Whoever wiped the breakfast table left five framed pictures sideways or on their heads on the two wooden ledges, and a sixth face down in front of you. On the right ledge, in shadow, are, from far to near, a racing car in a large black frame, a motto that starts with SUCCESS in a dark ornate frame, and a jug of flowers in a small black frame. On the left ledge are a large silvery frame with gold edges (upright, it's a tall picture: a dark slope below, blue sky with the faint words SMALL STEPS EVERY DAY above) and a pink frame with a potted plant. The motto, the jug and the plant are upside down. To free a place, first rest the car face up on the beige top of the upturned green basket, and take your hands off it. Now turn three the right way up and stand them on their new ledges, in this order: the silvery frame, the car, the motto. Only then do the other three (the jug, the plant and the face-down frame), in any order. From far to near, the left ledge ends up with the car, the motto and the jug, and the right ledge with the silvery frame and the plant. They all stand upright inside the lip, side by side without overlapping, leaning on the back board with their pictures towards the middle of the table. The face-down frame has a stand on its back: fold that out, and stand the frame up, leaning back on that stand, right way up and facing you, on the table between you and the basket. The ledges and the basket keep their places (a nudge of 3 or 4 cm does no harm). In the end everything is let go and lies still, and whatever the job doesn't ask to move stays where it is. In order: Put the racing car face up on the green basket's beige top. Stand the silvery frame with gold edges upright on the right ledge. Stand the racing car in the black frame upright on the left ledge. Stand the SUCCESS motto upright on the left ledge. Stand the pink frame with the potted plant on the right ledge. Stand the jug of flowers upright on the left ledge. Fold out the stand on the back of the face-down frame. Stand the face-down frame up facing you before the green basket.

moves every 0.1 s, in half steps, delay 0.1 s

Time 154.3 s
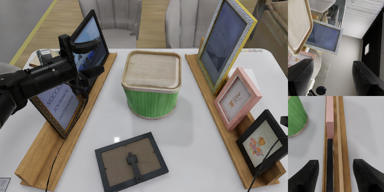C549 R598621333476568569597521514050 L468589361570512570499402519054

R496512500498498506500
R498506499
hold
hold
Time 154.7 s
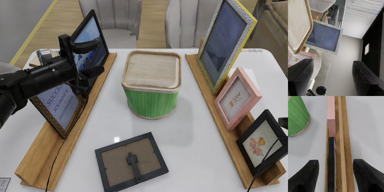C549 R597623333473568568596524514050 L468589361570512570499402519054

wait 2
R488512504500500504500
R476526506501500509500
R471540510501500509500
R474542512500500506500
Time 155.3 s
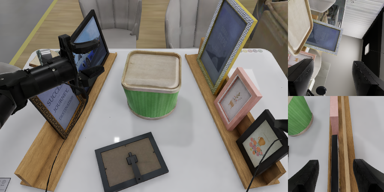C549 R594627333469567567595529515050 L468589361570512570499402519054

R483538513
R488532510
R488526508
R491522507
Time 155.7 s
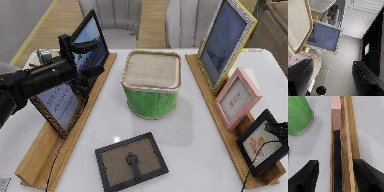C549 R592632334468567567594530515050 L468589361570512570499402519054

R492520505
R494516504
R494516504
R492516505498498499500
